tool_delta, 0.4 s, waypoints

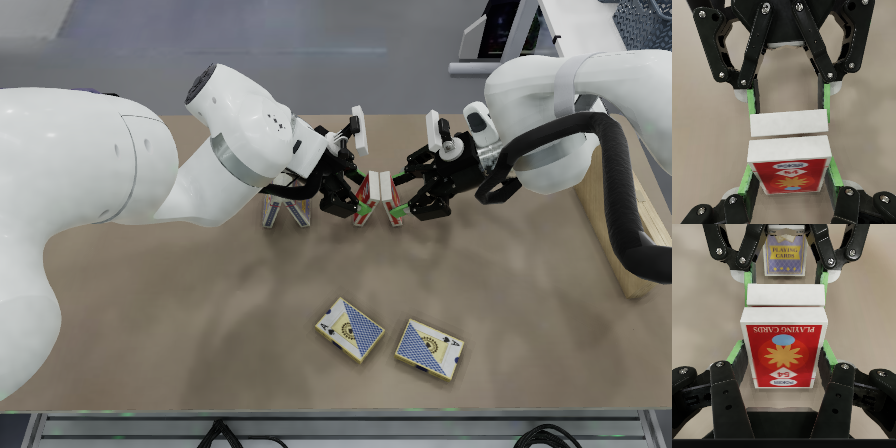R 102 723 521, -79 61 0, -1 -2 100, 60. L 49 723 522, 68 74 1, 1 0 -100, 60. Camera 778, 0 84 54, 100 0 0

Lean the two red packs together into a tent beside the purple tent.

R499500485499499501527 L500500487500499500528
